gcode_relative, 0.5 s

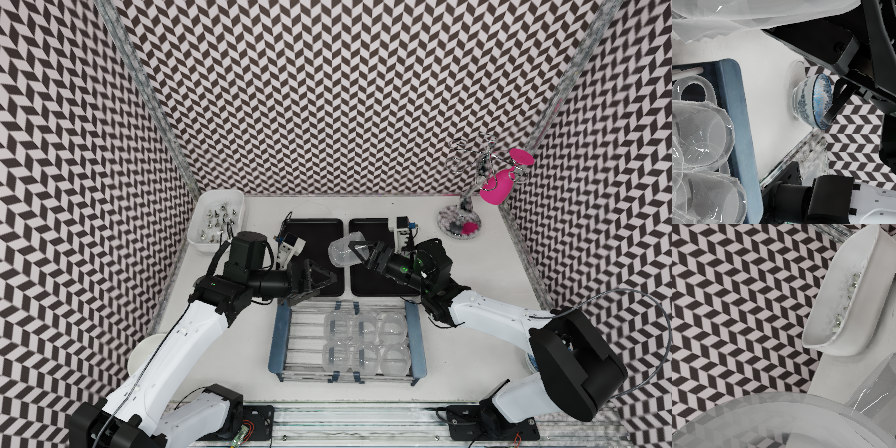R 337 0 239, 54 84 -7, 40 -34 -85, 74. L 229 87 254, 18 -90 -40, -14 -42 89, 91. Camera -112 52 887, 63 0 -78, 0 -100 0

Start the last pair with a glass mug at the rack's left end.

T1 G91 G1 X-35.8 Y-19.3 Z13.4 A13.7 B2.6 C-1.1 S32.7
T2 G91 G1 X26.3 Y9.5 Z22.2 A-10.9 B9.2 C4.8 S91.4
